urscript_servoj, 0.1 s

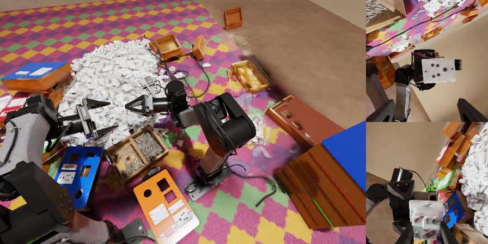R joints -4 84 30 58 -66 67, 335 -57 222, 46 89 4, 40 -17 -90, 33. L joints -4 97 82 -65 73 -71, 317 17 244, -1 -95 -30, 87 -15 47, 82. Camera -108 3 707, 47 -32 -82, -55 -83 0
servoj([-0.0616, 1.4683, 0.5272, 1.0089, -1.1574, 1.1693]) # right
rq_move(163) # right
servoj([-0.0631, 1.6915, 1.4309, -1.1302, 1.2799, -1.2311]) # left
rq_move(28) # left

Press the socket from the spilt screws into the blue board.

servoj([-0.0464, 1.4266, 0.5113, 1.0894, -1.2103, 1.2400]) # right
rq_move(207) # right
rq_move(29) # left
